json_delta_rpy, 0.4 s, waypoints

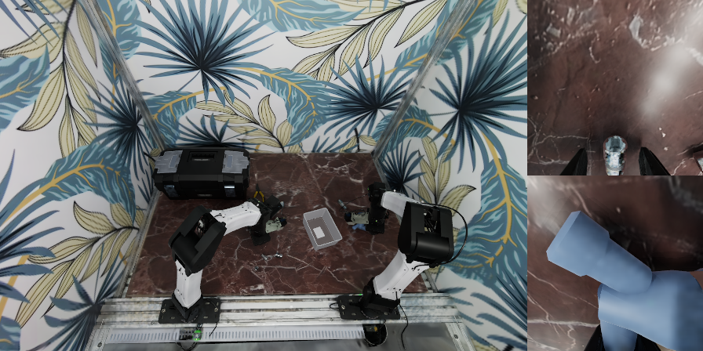R 280 -414 20, -9 -24 -97, 94 -34 0, 21. L 250 72 21, 1 -1 -100, -94 -34 0, 41. Camera -91 64 896, 61 -2 -79, -2 -100 1

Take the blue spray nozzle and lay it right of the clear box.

{"right": {"position": {"x": -4.2, "y": 0.6, "z": -4.6}, "rotation": {"roll": -0.2, "pitch": -0.1, "yaw": -0.5}, "grip": 0.42}, "left": {"position": {"x": -2.2, "y": 2.0, "z": -7.8}, "rotation": {"roll": 0.9, "pitch": 0.9, "yaw": 0.0}, "grip": 0.25}}
